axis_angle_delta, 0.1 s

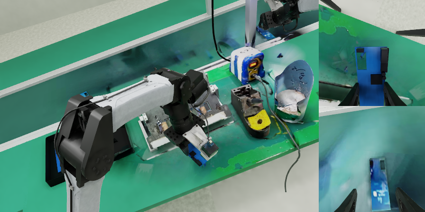R 652 -473 50, 74 3 -67, -4 -100 -9, 61. L 202 57 68, -13 -2 -99, -33 94 2, 38. Camera -216 128 710, 70 -4 -72, -28 -93 -23

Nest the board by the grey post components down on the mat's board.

right position: 0.9 -0.6 -2.5; rotation: 0.05 0.98 0.21 2.9; gripper: 6.0
left position: 0.4 -0.8 -1.8; rotation: -0.73 -0.68 0.01 0.8; gripper: 2.7
